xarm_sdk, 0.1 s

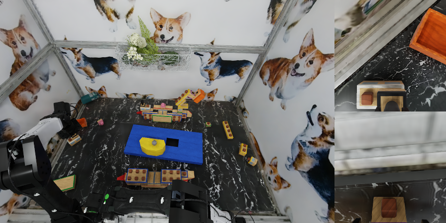R 85 107 37, 25 -2 -97, 10 100 0, 52. L 399 478 90, 33 37 -87, 76 -65 0, 18. Camera -49 -51 803, 65 0 -76, 2 -100 2
right.set_servo_cartesian([84.6, 106.7, 36.9, -180.0, 14.8, 174.5])
right.set_gripper_position(481)
left.set_servo_cartesian([398.6, 478.4, 89.9, 179.7, -29.7, 49.3])
left.set_gripper_position(167)

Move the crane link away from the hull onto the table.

right.set_servo_cartesian([90.8, 105.5, 23.1, -180.1, 14.8, 173.7])
right.set_gripper_position(470)
left.set_servo_cartesian([398.8, 478.4, 89.9, 179.7, -29.8, 49.3])
left.set_gripper_position(0)
